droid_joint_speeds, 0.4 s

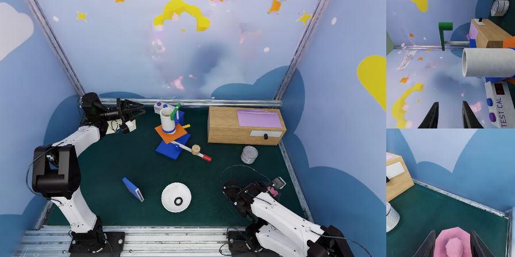R joints 35 54 24 -69 71 102, 159 -386 143, 49 -81 -32, -86 -50 -3, 44. L joints 2 106 74 34 77 87, 445 154 309, 25 -97 1, -1 -1 -100, 29. Camera -131 -47 880, 63 -2 -77, -1 -100 2

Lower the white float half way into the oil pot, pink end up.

[0.02, 0.12, -0.09, 0.08, -0.01, 0.06, 0.54, 0.00, 0.00, 0.00, 0.00, 0.00, 0.00, 0.68]
